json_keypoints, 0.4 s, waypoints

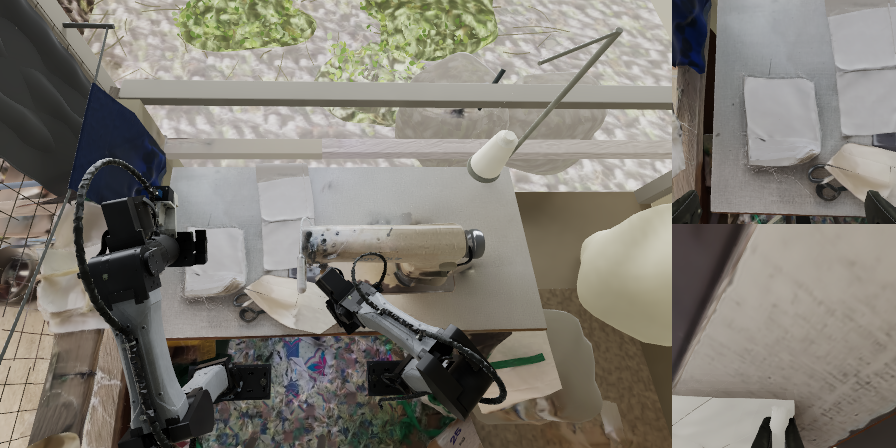R 160 -61 15, 1 11 -99, -82 -57 -7, 8. L 273 281 310, 49 3 -87, 2 -100 -2, 93. Camera 21 3 1018, 38 -5 -93, -3 -100 4
{"right": {"points": [158.5, -73.8, 134.5, 171.3, -52.5, 16.3, 148.0, -68.6, 14.3]}, "left": {"points": [214.6, 278.1, 414.4, 274.3, 224.9, 308.6, 272.1, 338.0, 311.0]}}

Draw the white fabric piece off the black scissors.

{"right": {"points": [145.7, -98.7, 144.0, 163.9, -80.3, 26.4, 147.6, -91.7, 23.8]}, "left": {"points": [211.3, 266.5, 401.9, 273.7, 216.2, 296.2, 256.8, 328.1, 293.6]}}
